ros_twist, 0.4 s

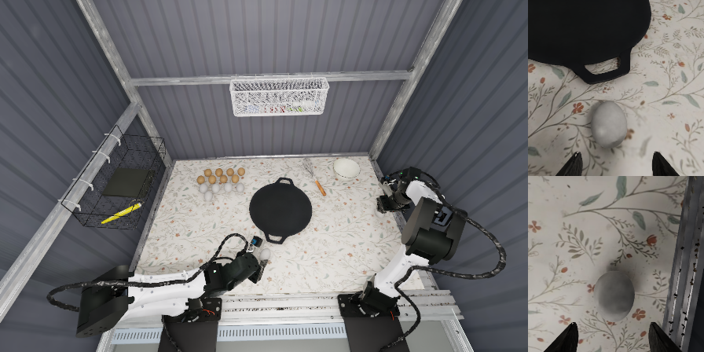R 351 -474 74, 25 -4 -97, 5 -100 5, 54. L 151 68 76, 56 -50 -66, -58 -81 12, 54. Camera -132 45 890, 64 0 -77, -2 -100 -2

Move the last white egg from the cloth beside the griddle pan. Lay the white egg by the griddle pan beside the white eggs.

right_twist: {linear: {x: 0.013, y: -0.006, z: -0.084}, angular: {x: 0.10, y: 0.17, z: -0.28}}
right_gripper: {position: 0.055}
left_twist: {linear: {x: 0.046, y: -0.031, z: -0.088}, angular: {x: 0.35, y: 0.15, z: 0.09}}
left_gripper: {position: 0.054}
